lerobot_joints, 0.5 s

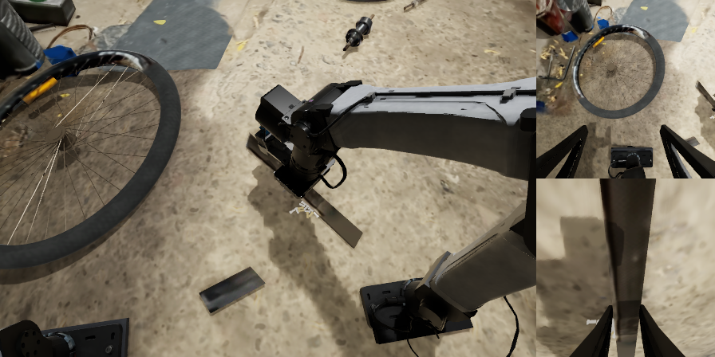R joints 37 104 62 -49 3 -1, 250 -133 18, 2 -5 -100, 61 -79 5, 35. L joints 14 76 98 -84 7 11, 270 354 311, 47 -1 -88, 1 -100 2, 95. Camera 45 -5 546, 39 -11 -91, -14 -99 6
{"right_j1.pos": 36.8, "right_j2.pos": 104.0, "right_j3.pos": 62.5, "right_j4.pos": -49.0, "right_j5.pos": 3.1, "right_j6.pos": -0.7, "right_grip.pos": 38, "left_j1.pos": 14.2, "left_j2.pos": 75.9, "left_j3.pos": 97.6, "left_j4.pos": -84.5, "left_j5.pos": 7.3, "left_j6.pos": 11.3, "left_grip.pos": 100}

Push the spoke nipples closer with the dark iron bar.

{"right_j1.pos": 32.8, "right_j2.pos": 104.4, "right_j3.pos": 62.1, "right_j4.pos": -48.1, "right_j5.pos": 0.2, "right_j6.pos": -0.1, "right_grip.pos": 37, "left_j1.pos": 14.2, "left_j2.pos": 75.9, "left_j3.pos": 97.6, "left_j4.pos": -84.5, "left_j5.pos": 7.3, "left_j6.pos": 11.3, "left_grip.pos": 100}
